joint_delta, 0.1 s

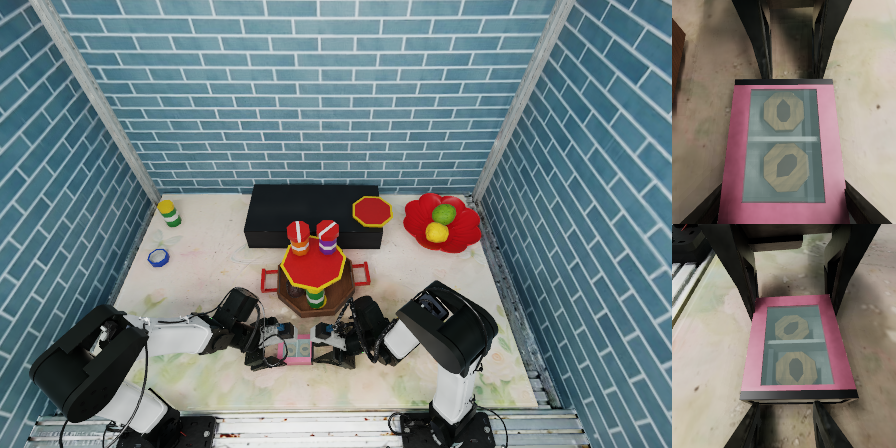R joints 38 105 23 37 -44 -32, 179 -20 13, -3 86 -51, 100 1 -5, 36. L joints -34 89 27 -1 33 46, 185 72 19, 2 -67 -74, -100 -3 0, 70. Camera -120 -52 890, 64 -2 -77, -1 -100 1

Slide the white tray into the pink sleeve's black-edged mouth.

R484487500488494475500 L497502499509500498487
